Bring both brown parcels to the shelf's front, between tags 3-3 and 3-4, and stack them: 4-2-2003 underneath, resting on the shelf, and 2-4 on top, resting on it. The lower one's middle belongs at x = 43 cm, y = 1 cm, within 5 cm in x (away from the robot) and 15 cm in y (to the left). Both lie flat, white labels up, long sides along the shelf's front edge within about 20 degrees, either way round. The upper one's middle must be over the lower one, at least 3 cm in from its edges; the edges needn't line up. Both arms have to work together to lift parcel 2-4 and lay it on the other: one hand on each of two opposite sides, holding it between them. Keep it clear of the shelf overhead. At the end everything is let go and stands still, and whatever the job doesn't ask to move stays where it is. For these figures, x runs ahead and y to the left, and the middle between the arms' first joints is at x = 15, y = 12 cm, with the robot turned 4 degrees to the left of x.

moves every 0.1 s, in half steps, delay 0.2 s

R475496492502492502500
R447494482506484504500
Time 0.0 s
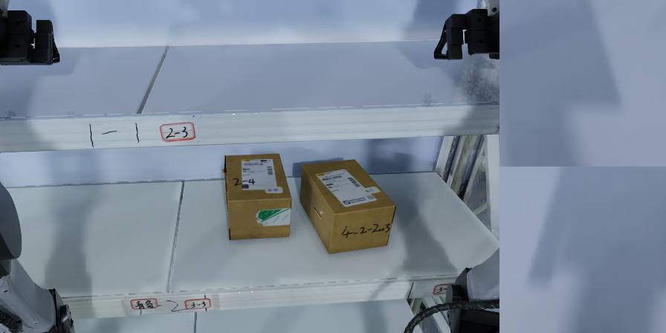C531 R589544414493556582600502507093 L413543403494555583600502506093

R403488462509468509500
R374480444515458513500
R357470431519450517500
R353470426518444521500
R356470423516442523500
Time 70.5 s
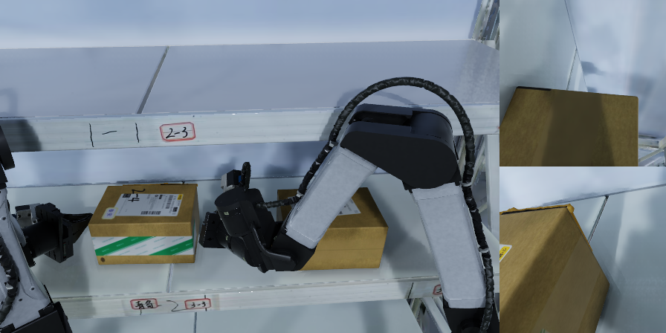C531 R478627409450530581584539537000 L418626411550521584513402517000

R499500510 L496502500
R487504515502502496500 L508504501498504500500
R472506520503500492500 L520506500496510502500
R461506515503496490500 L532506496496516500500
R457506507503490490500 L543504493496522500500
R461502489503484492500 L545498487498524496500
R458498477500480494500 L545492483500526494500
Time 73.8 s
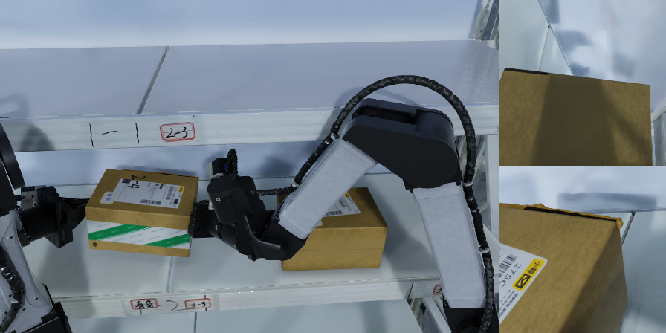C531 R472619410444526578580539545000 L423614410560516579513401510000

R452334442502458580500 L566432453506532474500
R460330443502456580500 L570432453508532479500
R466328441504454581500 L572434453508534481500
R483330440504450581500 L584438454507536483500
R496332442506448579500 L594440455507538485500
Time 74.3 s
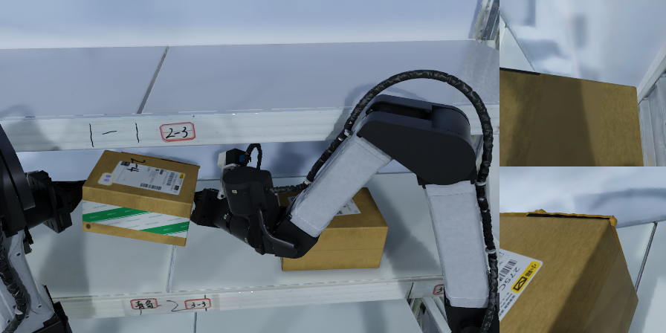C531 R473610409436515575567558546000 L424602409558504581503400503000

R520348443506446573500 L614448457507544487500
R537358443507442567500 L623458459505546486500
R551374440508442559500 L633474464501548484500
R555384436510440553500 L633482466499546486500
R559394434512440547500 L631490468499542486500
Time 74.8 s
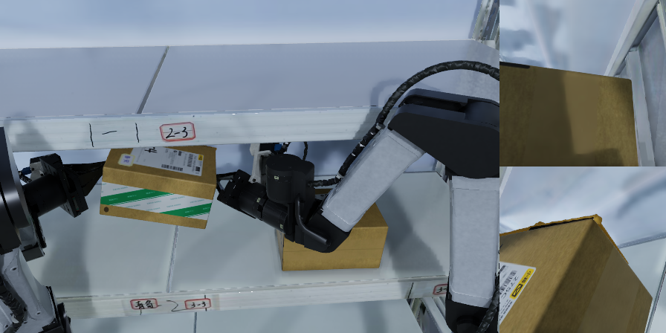C531 R487602411429503570549574546000 L438591407569494572494400497000

R561400433515438543500 L627498472497540486500
R564404431517438537500 L624502473493536485500
R566404429521438534500 L620502477491530487500
R566410427524440528500 L618498479493526487500
R566420425524440522500 L616500485491522489500
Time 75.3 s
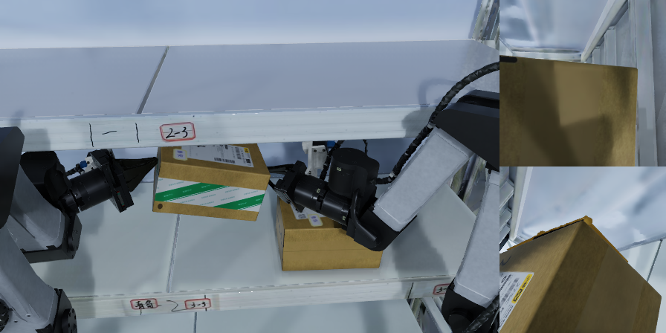C531 R510599414423497563535582546000 L462589405582487555485401500000

R566436423523444514500 L615500493489516489500
R564450421522446506500 L615492497491512489500
R566466419520448500500 L614490501491506491500
R566478421517452493500 L614492505488502493500
R564490423511456489500 L614492507490498495500
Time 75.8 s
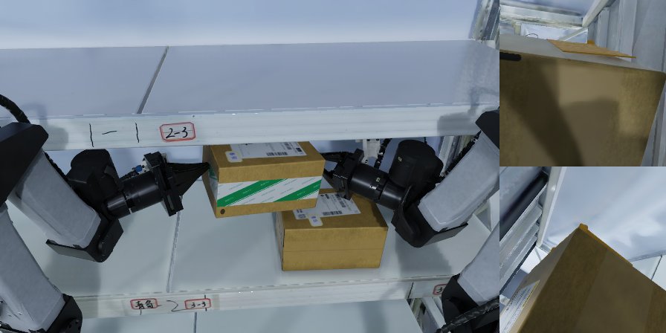C531 R534592415420488558525582552000 L486591402589486544480402509000

R564496427509460487500 L614494511490494497500
R560504430505464484500 L609496512490490497500
R555516432499466482500 L606498510492488499500
R531518432499468484500 L584498508494486500500
R513516435499468486500 L566494507496488500500
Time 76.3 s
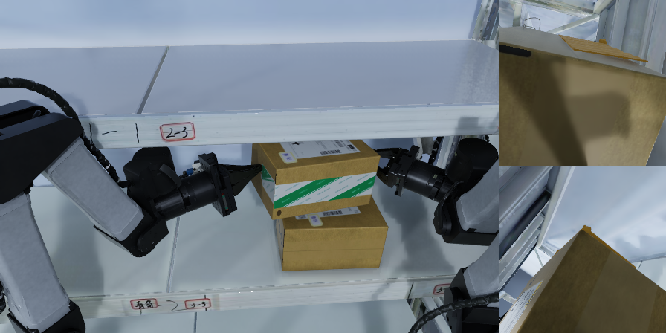C531 R557592414420490560529580552000 L509592401589489544480403517000

R483510438499464488500 L538488507500490498500
R468510441501464490500 L524484504502494498500
R458508445501464490500 L516482499
R460508449501466492500 L519478491504504494500
R462508451501468492500 L523472486507508492500
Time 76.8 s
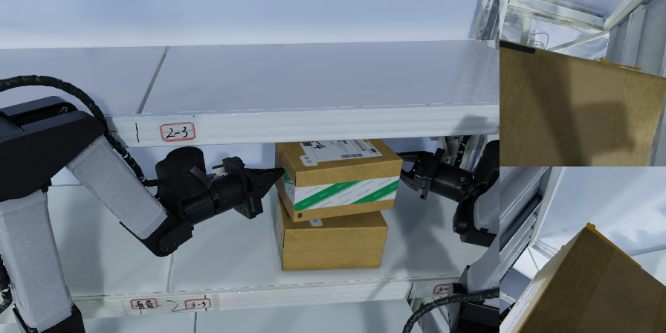C531 R564592412420492560531580551000 L515595404585494552481404519000

R462510453501468492500 L523470482507510492500
R464508453501468492500 L525470482509512493500
R464508453501470492500 L526468480509512493500
R463508455501470492500 L526466478509514493500
R463508455501470492500 L526466478509514493500
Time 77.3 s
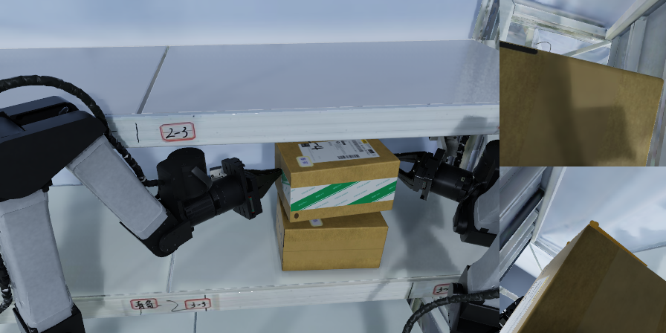C531 R563592411419493559530580551000 L514596405584495554482404519000

R463510457501470492500 L526466478509514493500
R463510457503470492500 L526464478509514491500
R463508457503470492500 L526462478509514491500
R463508457503470492500 L526462476511514491500
R463508457502470494500 L526462476511514491500
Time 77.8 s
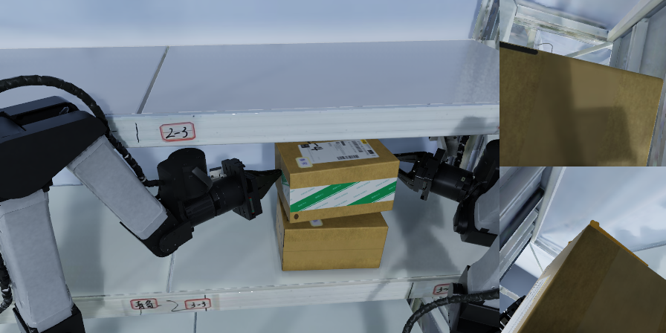C531 R563592411419493559530580551000 L514596405584496555482404520000

R463508457500470494500 L526462476511514491500
R465510457500472494500 L526462476509514491500
R465508455501472492500 L526462476509514491500
R463508455501472492500 L526462476509514491500
R465510453501472492500 L528464478509514491500
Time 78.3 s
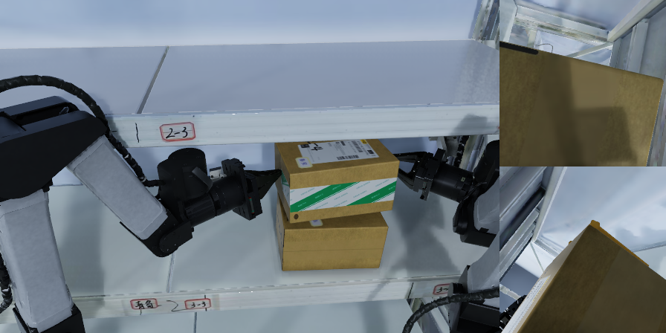C531 R563592411419493558530580552000 L514596405584496555482404520000

R467514453501472490500 L530466478509512493500
R470518452501472488500 L532468478509510493500
R470520452501472488500 L534470479510510495500
R470522452501472488500 L536470479510508495500
R469524454499474490500 L534468479510508495500
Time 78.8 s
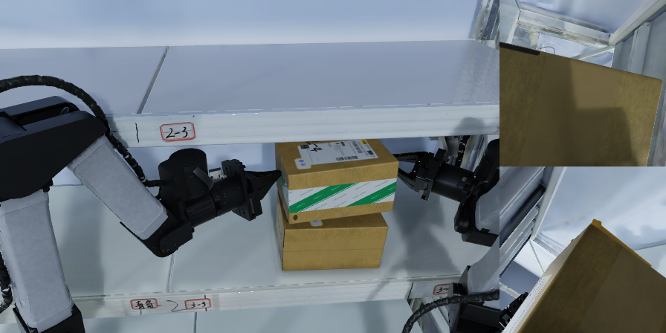C531 R563592410419494558532578553000 L514597406583497556483404520000

R469524454499474490500 L534466479511508493500
R469524454499474492500 L534464479511510493500
R469526456496474494500 L536462479511510493500
R471526458496474494500 L536460477513510491500
R471524458496474494500 L536458477513510491500
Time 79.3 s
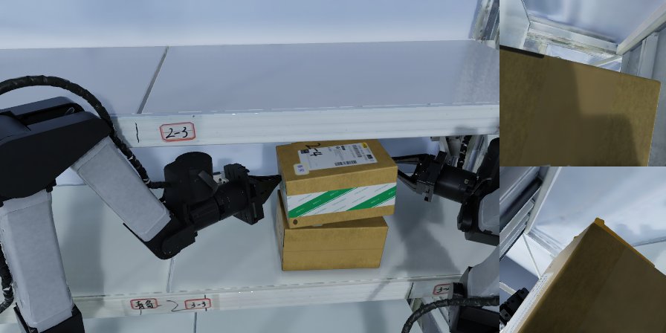C531 R563593409418497558535577554000 L514601407580502560487403521000

R469522458496474496500 L534460477513512491500
R469522458496474496500 L534464477511512491500
R469522459496474496500 L534468477511510493500
R469522459496476496500 L534472477511510493500
R469520461496476498500 L532476476508510495500
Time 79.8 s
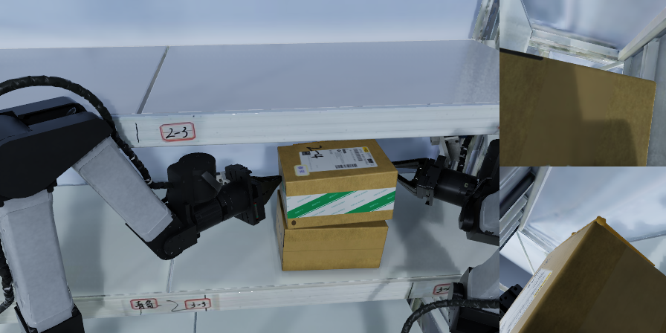C531 R564595408419499559538576553000 L514601407578502563487403519000

R469518463496476498500 L532480476508512497500
R471518466496478498500 L532484476506512496500
R470516468498480498500 L532490474506512498500
R472514470498480498500 L532494474504512498500
R474514474498482500500 L532498474504512500500
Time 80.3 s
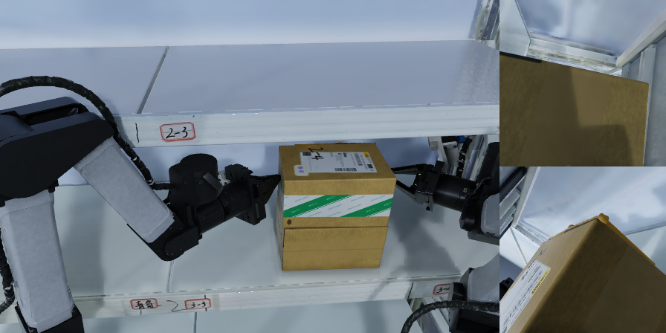C531 R564598407419503559540576551000 L514601408575502566487402517000

R474514474498482500500 L532502474502512502500
R474512474498482500500 L532502474502512502500
R474512474498482502500 L532502474502514500500
R474510474496482502500 L532502474500514500500
R474510474494482504500 L532500472500516500500
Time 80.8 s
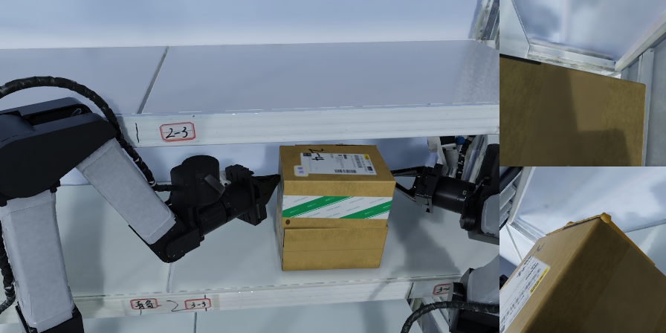C531 R564599407420503559542574552000 L514601409573501568487402516000

R474510474494482504500 L532502472500516500500
R474510474494482504500 L532500472500516500500
R474510474494482504500 L532500472500516500500
R474510474494482504500 L532500472500516500500
R474508474494482504500 L532500472500516500500
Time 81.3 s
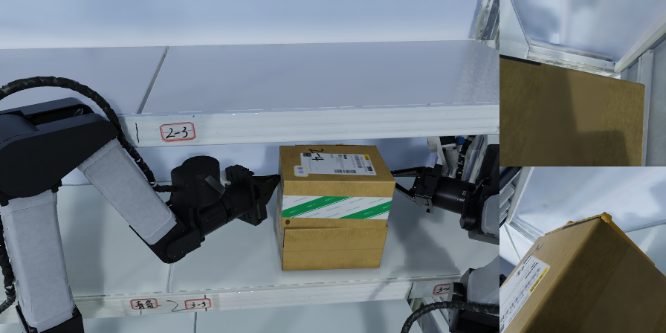C531 R564599407420504560543574553000 L513601409573501568487402516000

R474508474494482506500 L532500472500516500500
R474508474494482506500 L532500472500518500500
R474508474494480506500 L532500472500518500500
R474508474494480506500 L532500472500518500500
R479508482494488504500 L523502482500510502500
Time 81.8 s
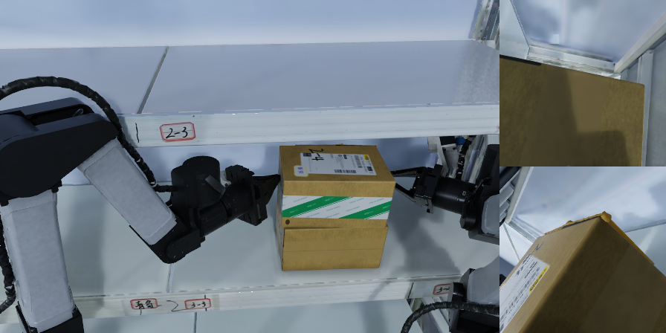C531 R564599407420504560543574552000 L513601409573501568487402515000

R485508487492496503500 L513504491500504504500
R495506492492502501500 L502504498500498504500
R504506494492508501500 L490504503498492504500
R525502492494516502500 L468498500498490504500
R545498487496524502500 L448492494500486504500
R568500481498536502527 L424488470502486502527
R576508472496542502527 L409488453504486500527
